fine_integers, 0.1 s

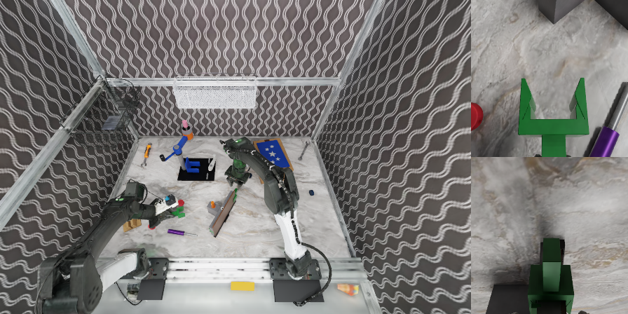R 326 -65 104, -21 12 -97, -46 -89 -1, 34. L 193 209 94, 20 -61 -76, -93 -36 4, 12. Camera -105 -61 883, 62 0 -79, 0 -100 1
32636,-6492,10390,-29701,7148,3648,3449,19315,20894,9449,21630,-14658,7555,1166

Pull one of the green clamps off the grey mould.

32636,-6492,10391,-29701,7148,3647,3356,20497,22250,8132,20064,-15306,8401,0
